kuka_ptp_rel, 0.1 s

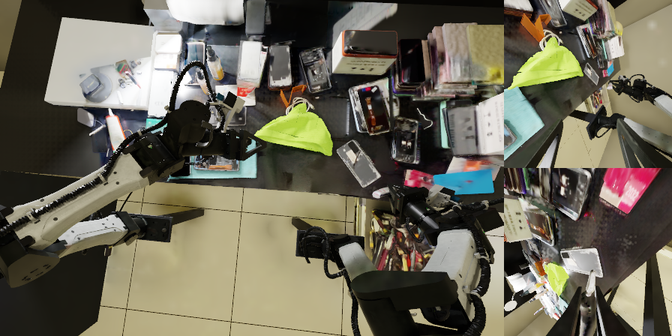R joints -62 78 41 -47 -36 10, 192 -460 83, 56 20 -80, -75 -28 -60, 17. L joints -44 89 63 -9 28 -49, 268 -53 210, 20 -84 -51, -26 -55 79, 70. Camera 134 -83 759, 13 6 -99, 9 -99 -4

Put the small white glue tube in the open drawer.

R: PTP_REL {A1 -2.21, A2 0.40, A3 0.25, A4 0.41, A5 1.34, A6 0.80}
R: GRIP(0.0)
L: PTP_REL {A1 1.28, A2 -1.78, A3 0.42, A4 -3.76, A5 -0.87, A6 1.85}
L: GRIP(70.2)
